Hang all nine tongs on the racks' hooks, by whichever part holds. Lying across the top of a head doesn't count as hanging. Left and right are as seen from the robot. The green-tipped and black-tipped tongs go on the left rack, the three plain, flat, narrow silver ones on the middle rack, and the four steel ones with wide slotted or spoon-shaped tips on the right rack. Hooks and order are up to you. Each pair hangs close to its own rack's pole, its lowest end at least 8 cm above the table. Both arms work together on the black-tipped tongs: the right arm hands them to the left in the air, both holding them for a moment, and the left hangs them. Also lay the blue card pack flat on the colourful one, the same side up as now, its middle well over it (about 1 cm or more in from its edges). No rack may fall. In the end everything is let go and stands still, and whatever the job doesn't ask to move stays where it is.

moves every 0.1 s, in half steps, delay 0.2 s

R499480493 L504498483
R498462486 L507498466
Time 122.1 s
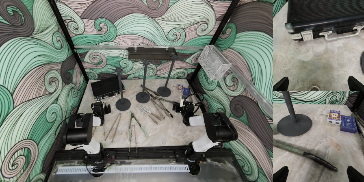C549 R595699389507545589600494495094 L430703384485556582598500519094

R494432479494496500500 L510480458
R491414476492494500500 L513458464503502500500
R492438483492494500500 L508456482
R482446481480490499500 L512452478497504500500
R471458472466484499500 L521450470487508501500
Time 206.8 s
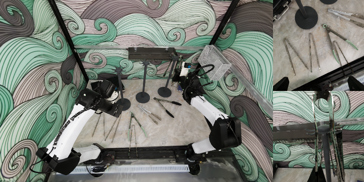C549 R571625414488499599598512512003 L466644340516592536591500459094

R519464512518512499498
R514450503521508499498
R511446500521506499498
R508448500520504501498
R508450500518502499498
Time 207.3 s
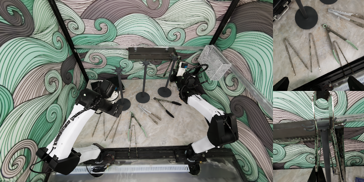C549 R572628417494500600599512506003 L466644340516592536591500459094

R508450500518502499498
R506450500518502499498
R503450500518502499498
R506450500518502499498
R508450500518502499498
R508450500518502499498
R506450500518502499498
R503450500518502499498
R506450500518502499498
R507450502518502499498
R508452500518502499498
R506452500518502499498
R506452500518502499498
R506452500518502499498
R506452500518502499498
R506452500518502499498
R506456500518502499498
R503464500514500501498
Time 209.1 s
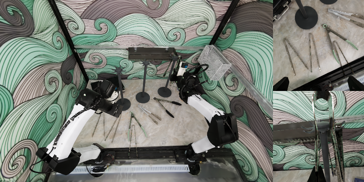C549 R572626417495498600599512506003 L466644340516592536591500459094

R503480500508500500498
R503490500
R501494501
R501496501
R501496501
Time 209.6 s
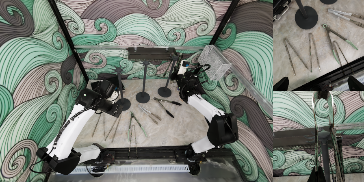C549 R572622417495493600599512506003 L466644340516592536591500459094

R501496513503506500498
R502498526503514500498
R503498536503512500498
R501500537503508500498
R501500534
R501496534
R500500533
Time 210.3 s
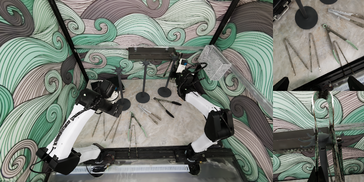C549 R573623423500493600599511500003 L466644340516592536591500459094

R500504533
R502524523
R502540514
R504552504
R504564499
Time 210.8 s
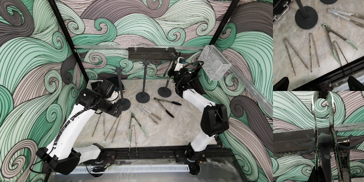C549 R572625429500491600599512501003 L466644340516592536591500459094

R504560499
R506554500
R504548499
R504554499
R506552500
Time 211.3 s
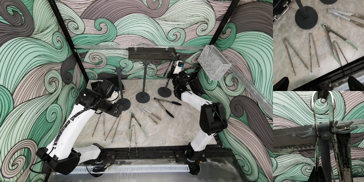C549 R572631429500489599599512501003 L466644340516592536591500459094

R504546499
R503546500
R506548500493500498498
R506550500493500498498
R504548499493500498498
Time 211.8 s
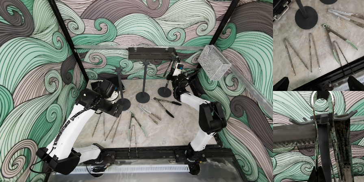C549 R572634428500489599599512501003 L466644340516592536591500459094

R504544499493500498498
R504540502493500498498
R504538502493500498498
R504536502493500498498
R504536502493500498498
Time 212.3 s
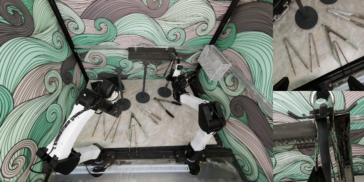C549 R572636428500488599599512501003 L466644340516592536591500459094

R504538502493500498498
R504536499493500498498
R504536499493500498498
R504536499492500500498
R504536499492500500498
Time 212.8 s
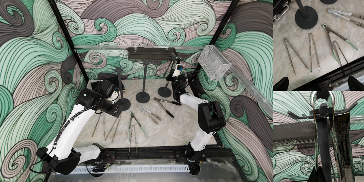C549 R572636428500488599599512501003 L466644340516592536591500459094

R504536499492500500498
R504536499492500500498
R506536500492500500498
R506536500492500500498
R504532502493500498498
R504530502493500498498
R504528502493500498498
R504528502493500498498
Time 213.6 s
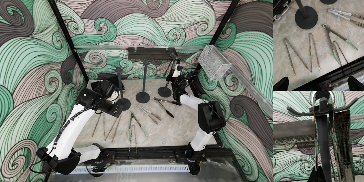C549 R572637428500488599599512501003 L466644340516592536591500459094

R504528502493500498498
R504528502493500498498
R504528502493500498498
R504528502493500498498
R504524502494502500498
R503520503
R501518501
R503518503494500500498
R501518501494500500498
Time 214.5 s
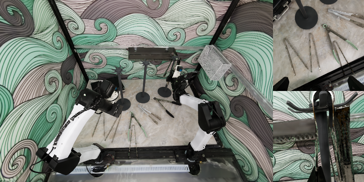C549 R572638428501489599599512501003 L466644340516592536591500459094

R501522504494500500498
R501526507494500500498
R501528507494500500498
R501530507493500498498
R501528507492500500498
R501524504492500500498
R501510501494500500520
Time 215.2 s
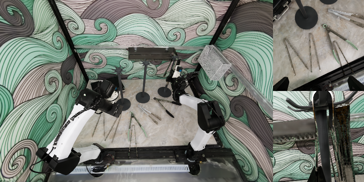C549 R572640429501488599599512501003 L466644340516592536591500459094

R503506497494500500520
R502504496494500500514
R500502497
R500500473
R501498450
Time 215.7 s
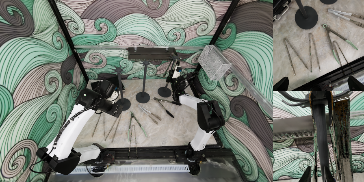C549 R573641429501490600599511500021 L466644340516592536591500459094

R502492428
R499470419
R484476420497496497500
R462496426485488492500
R438534435465480483500
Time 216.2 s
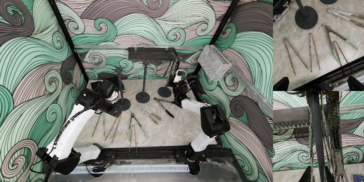C549 R574644418501494600599510500021 L466644340516592536591500459094

R423566440449474477500
R411596441435470470500
R405612438426466467500
R405612432425466466500
R407600428428464466500
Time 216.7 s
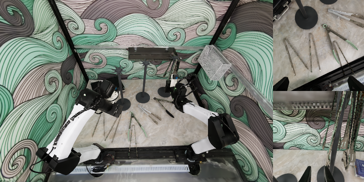C549 R560656407488524596599500513021 L466644340516592536591500459094

R410600423429464467500
R413610420426466467500
R416616414422466466500
R417610410421466464500
R422594409422466466500
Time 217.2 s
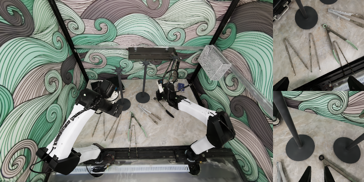C549 R542675395477564573593491537021 L466644340516592536591500459094

R426582408422468466500
R437578408426470467500
R446580409429472467500
R465580415442478472500
R478578425451482477500
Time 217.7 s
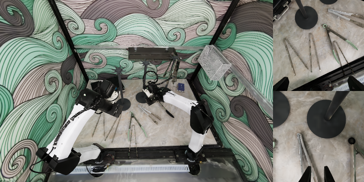C549 R525691384481591536582494557021 L466644340516592536591500459094

R494558440467488484500
R496538460478492491500
R498514474487494495500
R497504479492494497500
R497500479493496498500
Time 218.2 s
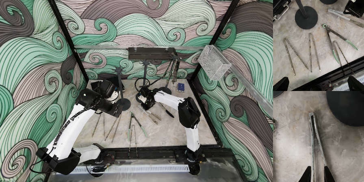C549 R522703377488598517578498562021 L466644340516592536591500459094

R498500480493496498500
R498500480493496498500
R498500480493496498500
R498500480493496498500
R498500480493496498500
R499500482494496497500
R499500484494496497500
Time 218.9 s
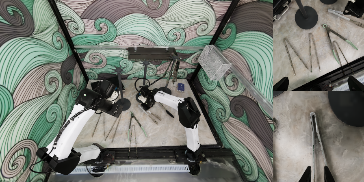C549 R522703376488598516578499563021 L466644340516592536591500459094

R500498492
R502498496
hold
hold
hold
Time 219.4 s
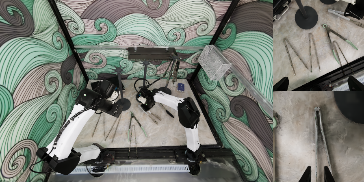C549 R522703375489598514577500564021 L466644340516592536591500459094

R503498494
R505500490500502500500
R506500489
R511502485
R511498485
R508492488
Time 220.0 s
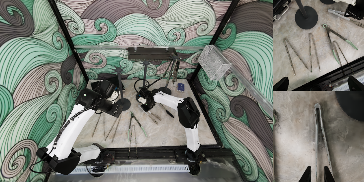C549 R523705373490599512577500564021 L466644340516592536591500459094

R505484490507504505500
R503478492508504506500
R503478492508504506500
R505480493507506505505
R506484492507506505505
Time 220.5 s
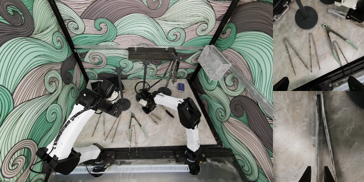C549 R525707370491599511576500565021 L466644340516592536591500459094

R506484492507506505500
R506486492507506505500
R505488493507506505500
R503488497507506505500
R501492499507506505500
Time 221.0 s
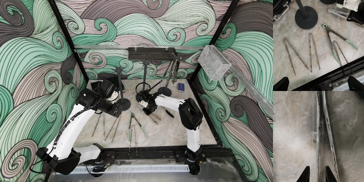C549 R526708368491599511577500564026 L466644340516592536591500459094

R499494501507506505500
R500492503507504505500
R500494503507504505500
R500498503507504505500
R501500501506504503500
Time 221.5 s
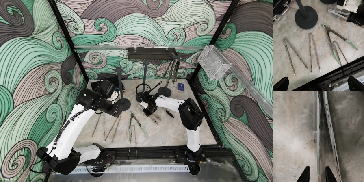C549 R526710367491599511577500564026 L466644340516592536591500459094

R500500503506504503500
R500502503506504503500
R501504501506504503500
R503508500
R501510501
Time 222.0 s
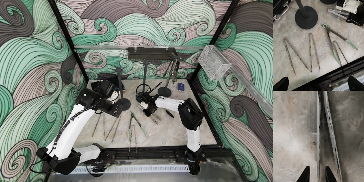C549 R526712367490599512577500564026 L466644340516592536591500459094

R500508503
R500512503
R501516501
R504518499
R504522499
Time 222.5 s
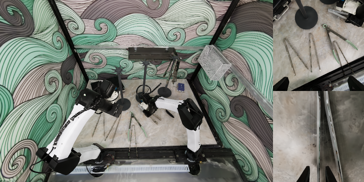C549 R526714368489598514577500564026 L466644340516592536591500459094

R503524497
R503524497
R504526499
R504528499
R504526499
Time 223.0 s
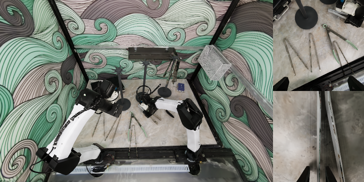C549 R526716368488598514577500564026 L466644340516592536591500459094

R500500500500500500500
hold
R500498500
hold
R501496501500504497474
R501494501500506497474
R501494501500506497491
R503496503500506497500
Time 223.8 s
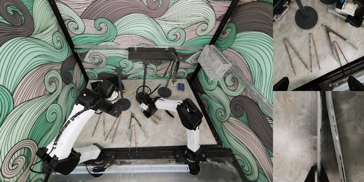C549 R526716368488598513577501564002 L466644340516592536591500459094

R503474506501506499500
R503452506503506500500
R505412512508508503498
R511376517514510506498
R523340534530514515498
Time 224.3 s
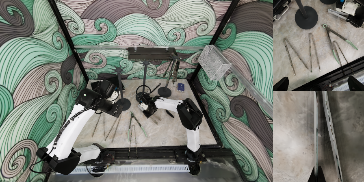C549 R526713367490599511577501564002 L466644340516592536591500459094

R532318547543518523498
R553330563555524531498
R563354575562528535498
R569376581566528537498
R563380589571528538498
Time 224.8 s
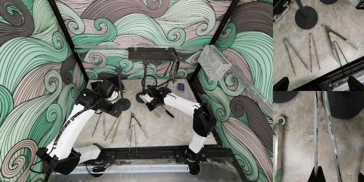C549 R531685374477591535582499557002 L466644340516592536591500459094

R555362601576526541498
R552340610583526543498
R555324610587524545498
R558316604587524545498
R564310593586522546498
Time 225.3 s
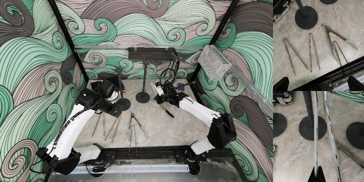C549 R544669389470567568591499542002 L466644340516592536591500459094

R564302585586522546498
R563302575584520545498
R562304568584520545498
R549332569575516540498
R538362574565514535498
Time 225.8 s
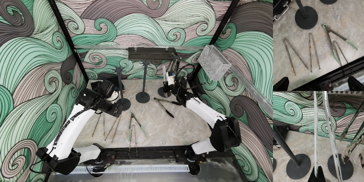C549 R557644407472527592596504528002 L466644340516592536591500459094

R517404571547508527498
R506420563539506521498
R508422544535504517498
R514422533532504514498
R530426515528504513498
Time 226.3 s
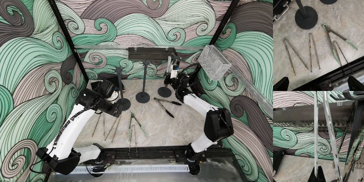C549 R559639421475509596597510524002 L466644340516592536591500459094

R542428502524502511498
R550430489522502509498
R550434484522502509498
R549434479522502509498
R552434477522502509498
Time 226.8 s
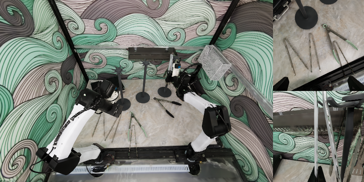C549 R564638424475506597597511524002 L466644340516592536591500459094

R553430481524502508498
R554428485524502508498
R553430492522502507498
R554432497522504507498
R548434499522504507498
